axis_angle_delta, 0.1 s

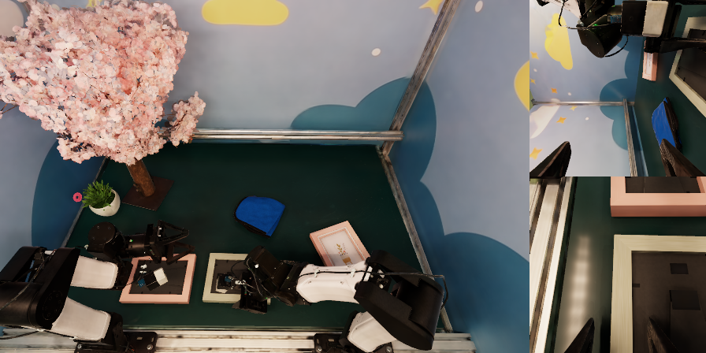R 121 -1 32, 1 66 -75, 100 -2 0, 48. L 219 132 174, 11 -99 0, -2 0 -100, 83. Camera -130 -75 868, 64 0 -77, 1 -100 0

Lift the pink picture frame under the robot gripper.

right position: -0.3 -0.1 1.6; rotation: 0.11 0.54 0.84 0.6; gripper: 4.9
left gripper: 8.3
